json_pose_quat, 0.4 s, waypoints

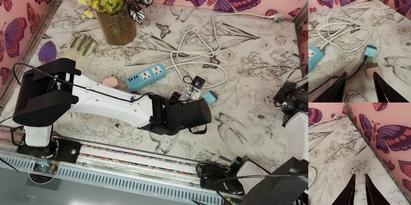R 281 -450 121, 67 -35 -65, -46 -89 0, 24. L 214 -138 71, 70 -32 -63, -42 -91 0, 62. Camera -102 -69 700, 43 7 -90, 17 -98 0
{"right": {"position": [0.281, -0.450, 0.121], "rotation": [0.099, 0.883, -0.217, 0.404], "gripper": 0.024}, "left": {"position": [0.214, -0.138, 0.071], "rotation": [0.090, 0.883, -0.193, 0.418], "gripper": 0.062}}

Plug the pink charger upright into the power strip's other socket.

{"right": {"position": [0.282, -0.450, 0.121], "rotation": [0.100, 0.883, -0.217, 0.405], "gripper": 0.025}, "left": {"position": [0.199, -0.171, 0.062], "rotation": [0.059, 0.872, -0.110, 0.472], "gripper": 0.058}}
